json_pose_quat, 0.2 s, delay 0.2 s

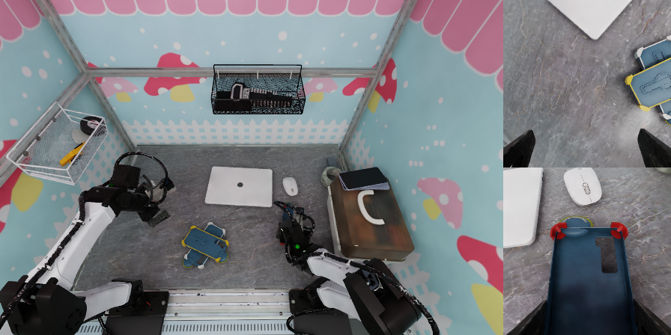R 264 -244 42, 76 -8 -64, -16 -99 -7, 79. L 279 250 186, 40 -23 -89, -75 -64 -17, 100. Camera -115 -71 896, 63 -1 -78, -1 -100 1
{"right": {"position": [0.264, -0.244, 0.042], "rotation": [0.002, 0.902, -0.086, 0.422], "gripper": 0.079}, "left": {"position": [0.279, 0.250, 0.186], "rotation": [0.016, 0.873, -0.427, 0.235], "gripper": 0.100}}

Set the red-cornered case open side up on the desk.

{"right": {"position": [0.262, -0.255, 0.016], "rotation": [0.036, 0.902, -0.079, 0.424], "gripper": 0.073}, "left": {"position": [0.248, 0.276, 0.177], "rotation": [-0.027, 0.831, -0.543, 0.120]}}
